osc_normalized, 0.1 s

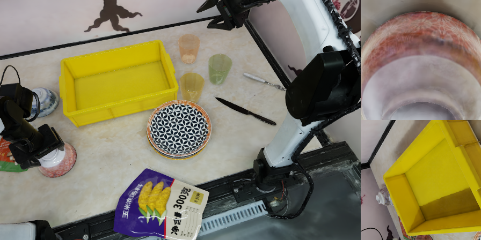R 396 -239 303, 47 59 -66, -42 -50 -76, 45. L 239 278 67, 2 1 -100, 38 -92 0, 65. Camera -112 -12 711, 48 -15 -87, -29 -96 0

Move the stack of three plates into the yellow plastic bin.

[0.004, -0.003, -0.015, 0.003, 0.013, -0.008, 0.00, -0.003, 0.004, 0.049, 0.000, 0.000, 0.000, -0.43]
